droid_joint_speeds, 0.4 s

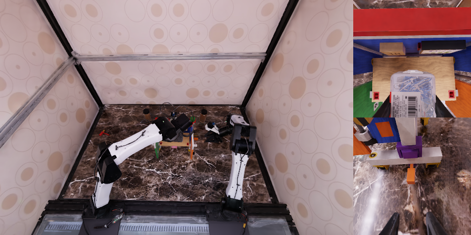R joints -11 141 107 -77 -53 -108, 417 -253 34, -5 82 -57, 99 -2 -11, 36. L joints -55 119 117 -68 -23 -47, 331 -39 192, 51 -2 -86, -5 -100 0, 49. Camera -121 -72 885, 64 2 -77, 2 -100 -1

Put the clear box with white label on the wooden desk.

[0.00, 0.00, 0.00, 0.00, 0.00, 0.00, 0.63, 0.02, 0.06, 0.00, 0.05, 0.06, 0.00, 0.95]
